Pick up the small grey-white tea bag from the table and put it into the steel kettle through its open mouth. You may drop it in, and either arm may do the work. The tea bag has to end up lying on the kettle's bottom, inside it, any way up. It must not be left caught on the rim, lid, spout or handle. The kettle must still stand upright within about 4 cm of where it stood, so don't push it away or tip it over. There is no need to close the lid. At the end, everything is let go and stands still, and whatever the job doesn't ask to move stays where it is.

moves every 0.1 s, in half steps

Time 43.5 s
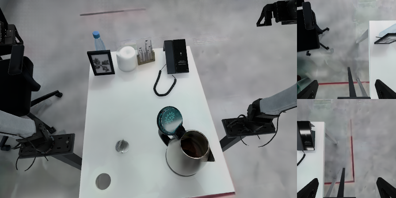C560 R616608395490587549599503514095 L379610367494589545599501512095

L514510488500510500500
L528520477499520502500
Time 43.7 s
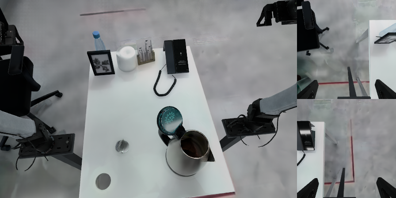C560 R616608395490587549599503514095 L379611366494590544599501511095

L548530460499532502500
L562526454504542501500
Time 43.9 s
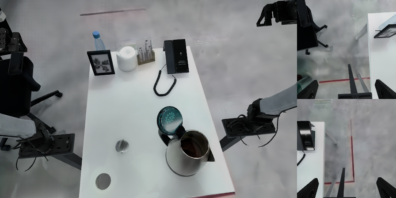C560 R616608395490587549599503514095 L382615362497591542600501505095

L549512469506536502500
L551516470506538502500
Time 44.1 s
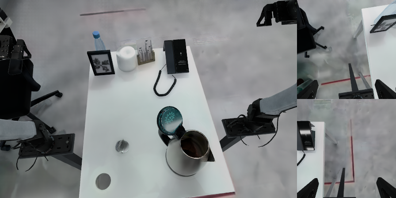C560 R616608395490587549599503514095 L385616359500591542600502498095

L556524467504542501500
L551528470502538499500
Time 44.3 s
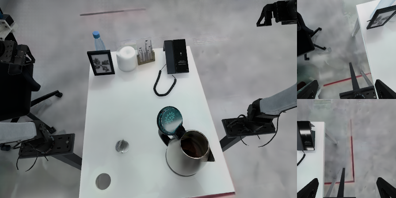C560 R616608395490587549599503514095 L390619356504591541599502487095

L555522464504540499500
L558524461504542499500
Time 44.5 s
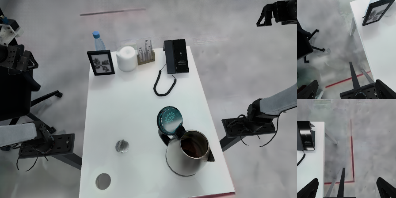C560 R616608395490587549599503514095 L393621353507591541598502479095

L554524466504538499500
L555526463504540499500
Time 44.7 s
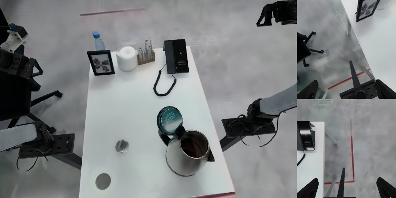C560 R616608395490587549599503514095 L397624350510591540595503470095

L558528461502542499500
L552524468502538499500
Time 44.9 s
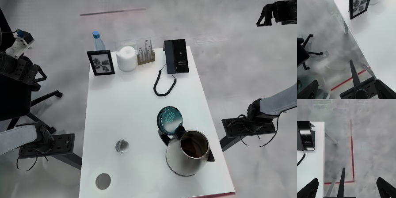C560 R616608395490587549599503514095 L401626347514591539592503460095

L555526464502538499500
L558530459502540499500
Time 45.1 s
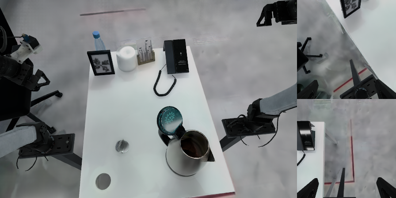C560 R616608395490587549599503514095 L405629344517591537588503452095

L551526463501536498500
L550526461501536498500
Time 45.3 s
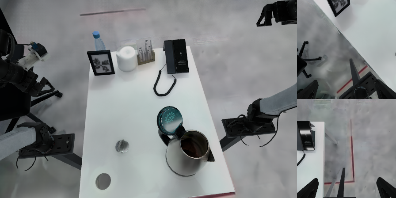C560 R616608395490587549599503514095 L409631341520591536583504444095

L555528458501538498500
L549530463501534498500
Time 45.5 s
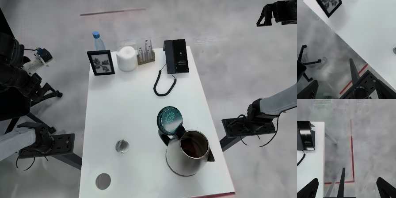C560 R616608395490587549599503514095 L413634337524592532575503434095

L550530461501534498500
L549530463501532498500
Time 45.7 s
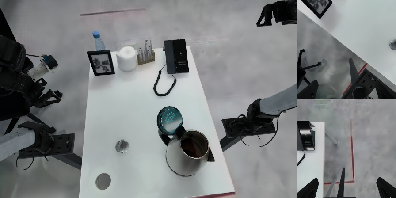C560 R616608395490587549599503514095 L417636334527591530569503427095

L543526467501528498500
L543530467500526500500
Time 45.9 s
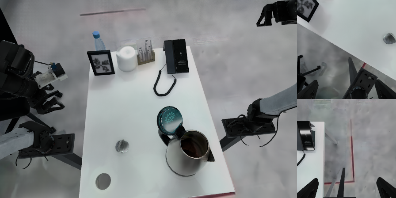C560 R616608395490587549599503514095 L421639330530592526560503420095

L548532467502528501500
L542526471502524499500
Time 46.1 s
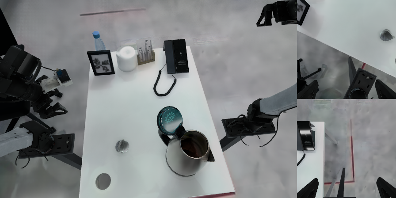C560 R616608395490587549599503514095 L425642327532592522551503414095

L544528472502524499500
L546530472502522499500
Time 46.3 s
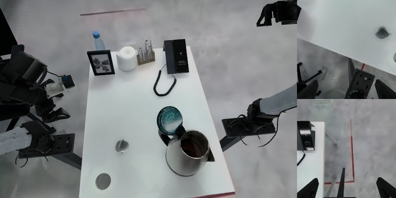C560 R616608395490587549599503514095 L428644324533592519545503411095

L543528476502522499500
L546530474501522496500
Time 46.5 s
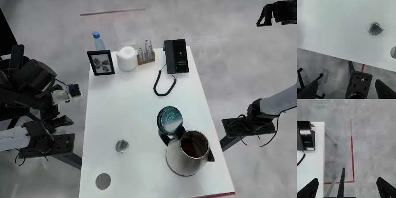C560 R616608395490587549599503514095 L432647321534593515536502407095

L551532476501524496500
L547528477501522496500
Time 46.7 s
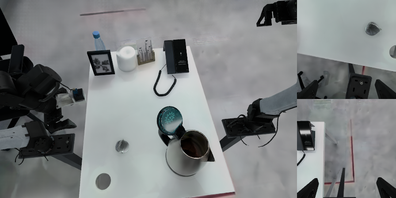C560 R616608395490587549599503514095 L435650318535593512528502404095

L554532475501526498500
L558534474501528496500
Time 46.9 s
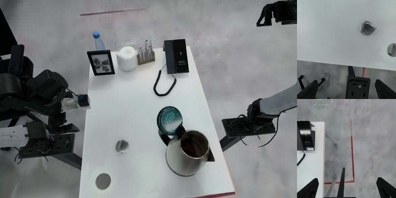C560 R616608395490587549599503514095 L438653316535593509521502402095

L551530478501524496500
L556534475501528496500
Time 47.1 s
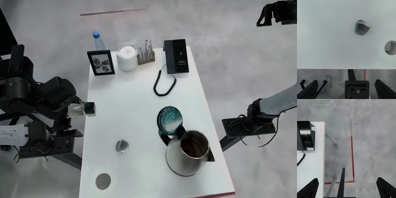C560 R616608395490587549599503514095 L442656313534594505512501401095

L562534475502530494500
L555530477502528494500
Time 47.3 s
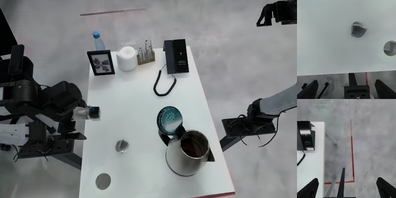C560 R616608395490587549599503514095 L446659311534594503505501400095

L560534474499532496500
L565536472500536494500
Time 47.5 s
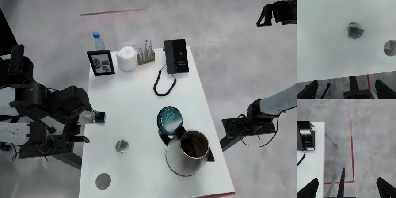C560 R616608395490587549599503514095 L449663309532595500498501400095

L559528472499534491500
L556532473499530491500
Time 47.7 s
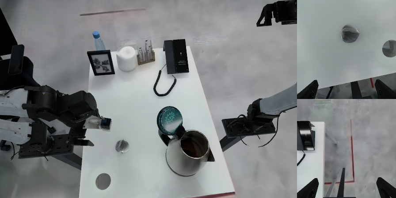C560 R616608395490587549599503514095 L453666307532595497490500401095

L555528477499524489500
L556530475499524491500
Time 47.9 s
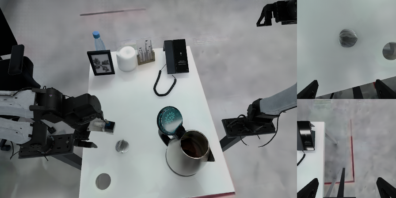C560 R616608395490587549599503514095 L457669306532595495484501401095

L544524478496520493500
L541518483496512493500
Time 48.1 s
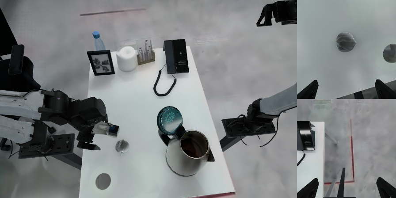C560 R616608395490587549599503514095 L460671305532595494481500402095

L534514485498508493500
L529514486498506493500
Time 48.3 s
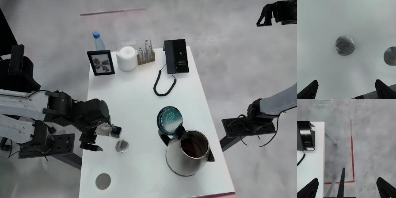C560 R616608395490587549599503514095 L462673304533594493479500402095

L524512489497504495500
L520512489
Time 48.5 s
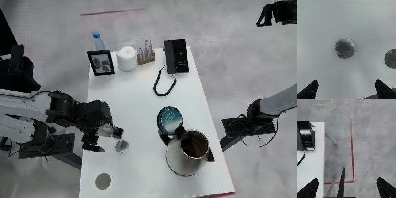C560 R616608395490587549599503514095 L464673304534594493478501402095

L518514489
L518514489
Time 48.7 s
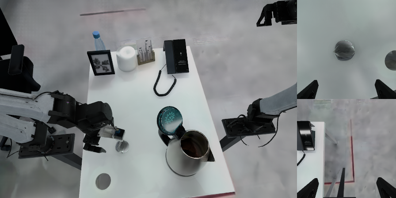C560 R616608395490587549599503514095 L465674304534594493477501403095

L516512490
L511508493
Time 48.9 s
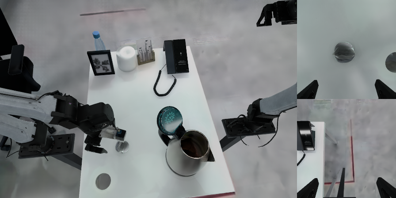C560 R616608395490587549599503514095 L466675303534594493477500403095

L506504494
L504504495
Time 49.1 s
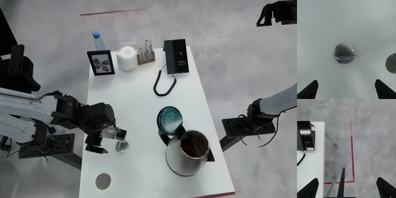C560 R616608395490587549599503514095 L466675303534594493478501403095

L502504494
L500504494
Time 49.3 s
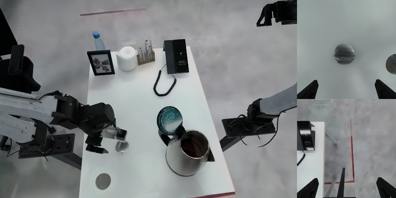C560 R616608395490587549599503514095 L467675303535594493478501403095

L500504494
L499502496
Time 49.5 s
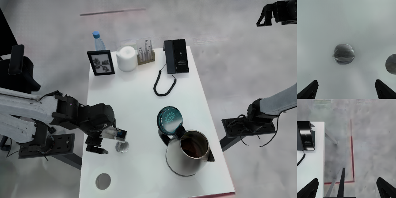C560 R616608395490587549599503514095 L466676303534594492478500403095

hold
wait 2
L518524501
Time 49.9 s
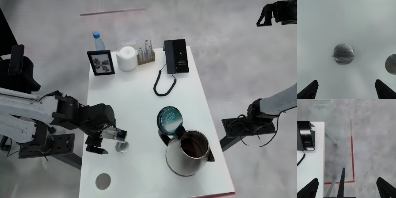C560 R616608395490587549599503514095 L467676303534594492477500403095

L534544504
L534542506
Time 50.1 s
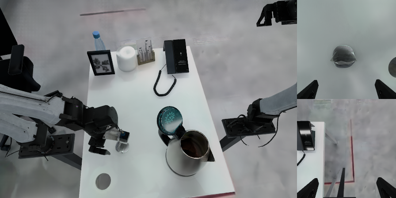C560 R616608395490587549599503514095 L468681303532594491477499403095

L534538504
L537528503501500490500
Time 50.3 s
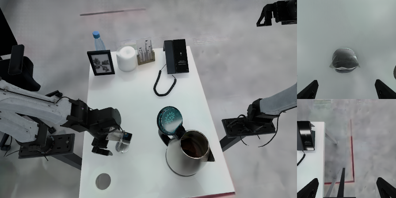C560 R616608395490587549599503514095 L470684303532594491477499403095

L534532500502500492500
L527530500
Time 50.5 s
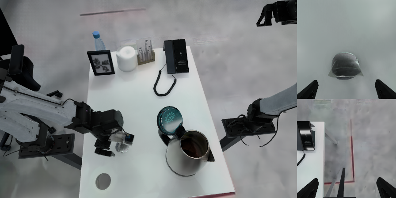C560 R616608395490587549599503514095 L472687303532594491477499403095

L525520499502500494500
L522516503502500494500
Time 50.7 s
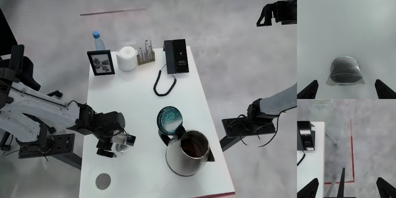C560 R616608395490587549599503514095 L473689302533594491477499403095

L518514503
L514516502
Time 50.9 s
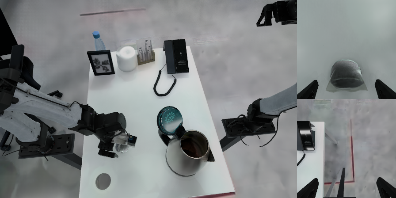C560 R616608395490587549599503514095 L474690302533594491477499403095

L512516502
L510516501
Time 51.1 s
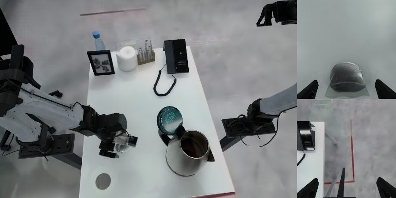C560 R616608395490587549599503514095 L475692302534594491477499403095

L510514501
L508508502
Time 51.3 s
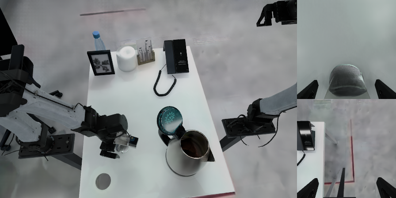C560 R616608395490587549599503514095 L475693302534594491477499403095

L506504502
L503500503
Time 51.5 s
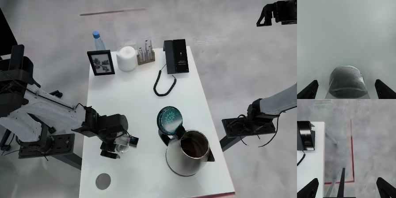C560 R616608395490587549599503514095 L476693302534594491477499403095

hold
hold
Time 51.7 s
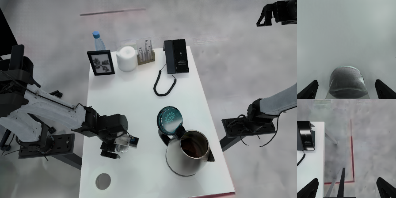C560 R616608395490587549599503514095 L476693302534593491477499403095

hold
L499502502502498501495
L499502502502498501495
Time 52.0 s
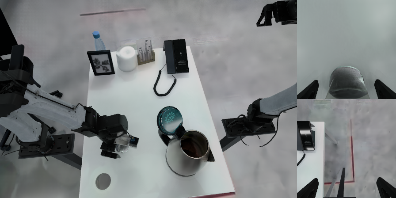C560 R616608395490587549599503514095 L476693302534593491477499403093

L499502502502500501492
L499502504502500501492
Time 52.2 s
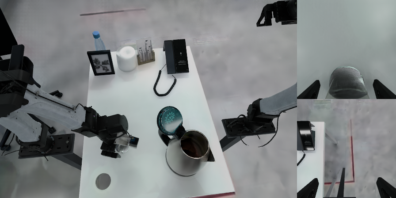C560 R616608395490587549599503514095 L476693302534593491477499403086

L499502502502500501492
L499500502500500500492
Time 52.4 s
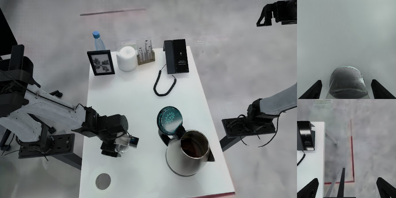C560 R616608395490587549599503514095 L476693302534594492477500403081

L499500502500500500492
L500500500500500500492
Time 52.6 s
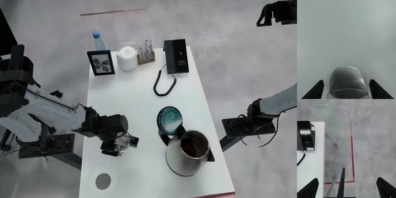C560 R616608395490587549599503514095 L476693302534594492477500403075

L500500500500500500492
L500500500500500500492
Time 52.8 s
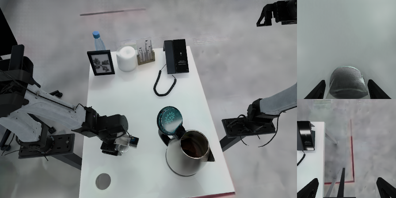C560 R616608395490587549599503514095 L476693302534594492477500403069

L500500500500500500492
L500500500500500500492
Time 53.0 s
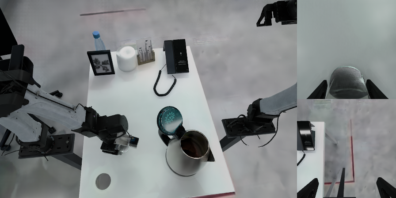C560 R616608395490587549599503514095 L476693302534594492477500403064

L500500500500500500492
L500500500500500500492
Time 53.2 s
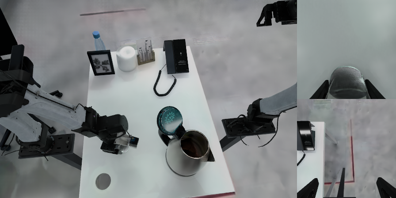C560 R616608395490587549599503514095 L476693302534594492477500403058

L500500500500500500492
L500500500500500500492
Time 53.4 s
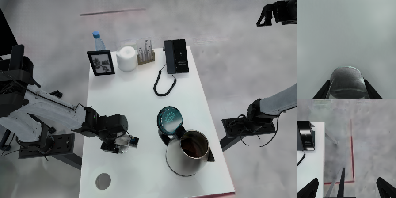C560 R616608395490587549599503514095 L476693302534594492477500403052

L500500500500500500492
L500500500500500500492
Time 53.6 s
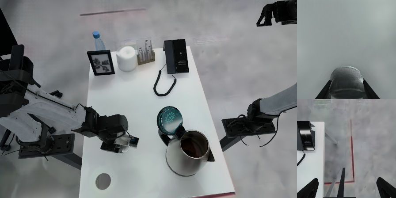C560 R616608395490587549599503514095 L476693302534594492477500403047

L500500500500500500492
L500500500500500500492
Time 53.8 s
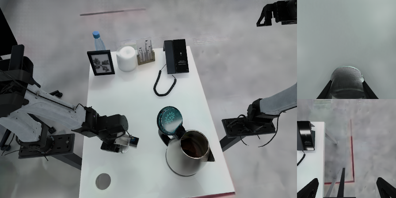C560 R616608395490587549599503514095 L476693302534594492477500403045

L500500500500500500495
L500500500500500500495
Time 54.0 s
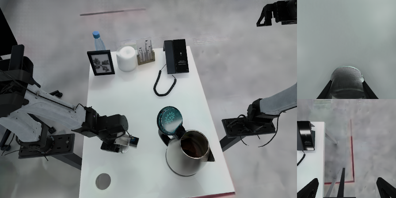C560 R616608395490587549599503514095 L476693302534594492477500403045

L496480501500500500506
L491458501
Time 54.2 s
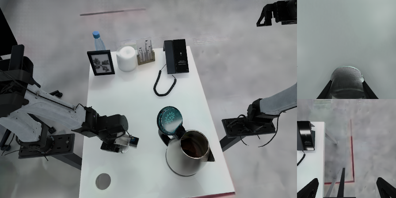C560 R616608395490587549599503514095 L476693302534594492477500403045

L487424502
L489394503499500496500
